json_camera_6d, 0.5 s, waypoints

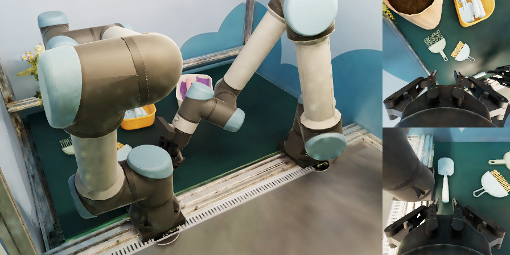R -95 131 1105, -44 84 32, -49 -52 70, 36. L -373 -58 1072, 0 80 60, 100 1 0, 46. Camera 830, 0 -80 -59
{"right": {"position": [-0.095, 0.131, 1.105], "rotation": [-0.757, -0.153, -0.636, -0.486, -0.520, 0.703], "gripper": 0.036}, "left": {"position": [-0.373, -0.058, 1.072], "rotation": [0.006, -0.596, 0.803, 1.000, 0.007, -0.003], "gripper": 0.046}}

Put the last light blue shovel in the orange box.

{"right": {"position": [-0.113, 0.170, 1.122], "rotation": [-0.759, -0.151, -0.633, -0.483, -0.521, 0.704], "gripper": 0.036}, "left": {"position": [-0.373, -0.058, 1.072], "rotation": [0.006, -0.596, 0.803, 1.000, 0.007, -0.003], "gripper": 0.046}}
